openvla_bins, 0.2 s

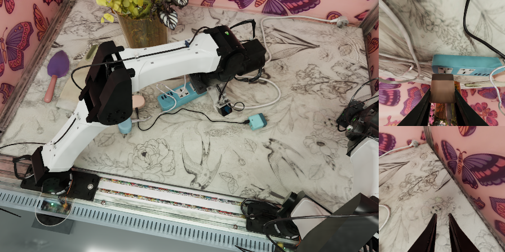R 441 -30 658, 46 -26 85, 79 55 -26, 24. L 34 -138 747, -23 -6 97, -86 47 -17, 40. Camera 700, 0 -43 -90

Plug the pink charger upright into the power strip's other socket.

128 128 128 128 128 128 67 127 128 128 126 128 128 0
